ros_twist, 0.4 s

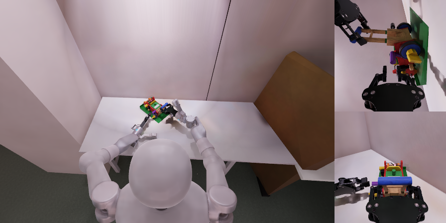R 708 38 144, 64 76 -12, 76 -65 -1, 57. L 673 154 84, 89 -44 10, 23 25 -94, 23. Camera -122 -31 1109, 63 4 -78, 4 -100 -1

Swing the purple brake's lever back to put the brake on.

right_twist: {linear: {x: -0.001, y: -0.001, z: -0.006}, angular: {x: 0.00, y: 0.00, z: -0.02}}
right_gripper: {position: 0.069}
left_twist: {linear: {x: -0.034, y: 0.016, z: 0.013}, angular: {x: 0.00, y: 0.00, z: 0.00}}
left_gripper: {position: 0.023}
